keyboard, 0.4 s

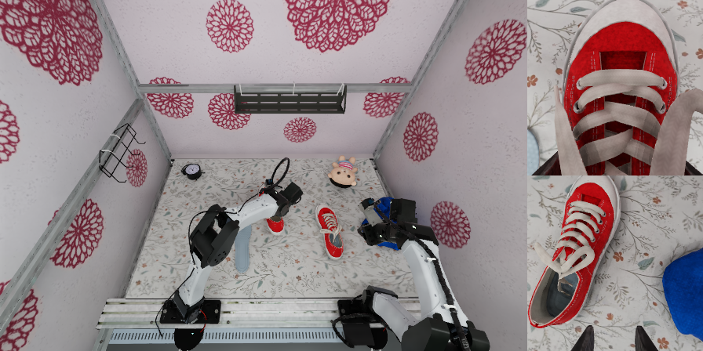R 368 741 359, -18 86 48, 95 1 33, 30. L 30 808 503, -16 82 56, 97 2 25, 74. Camera 890, 0 77 64, 100 0 0

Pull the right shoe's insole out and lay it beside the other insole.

R> a28 f8 s15 e6 x16 L> a23 f2 w41 e4 j1 x41
